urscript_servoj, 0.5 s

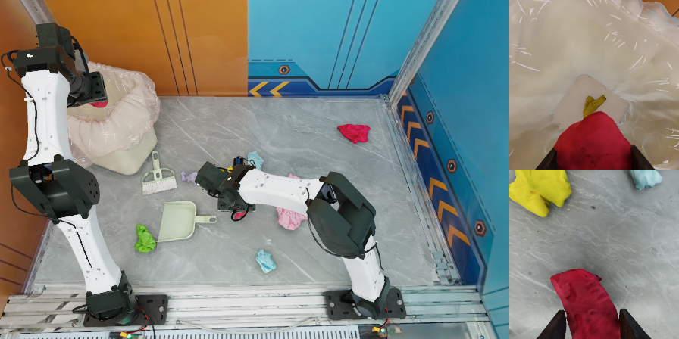R joints 56 118 87 -48 19 57, 286 21 45, 36 -4 -93, -5 -100 3, 43. L joints 12 125 141 -75 1 -2, 502 406 259, 51 10 -85, 23 -97 3, 51. Camera -110 1 851, 53 -3 -85, -3 -100 2
servoj([0.9711, 2.0658, 1.5223, -0.8402, 0.3267, 0.9894]) # right
rq_move(136) # right
servoj([0.2025, 2.1737, 2.4563, -1.3107, 0.0118, -0.0401]) # left
rq_move(114) # left

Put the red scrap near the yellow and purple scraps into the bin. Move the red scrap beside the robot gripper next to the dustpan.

servoj([0.9840, 2.1159, 1.5746, -0.8286, 0.3589, 1.0566]) # right
rq_move(144) # right
servoj([0.2028, 2.1046, 2.3479, -1.1867, -0.0089, -0.0253]) # left
rq_move(4) # left
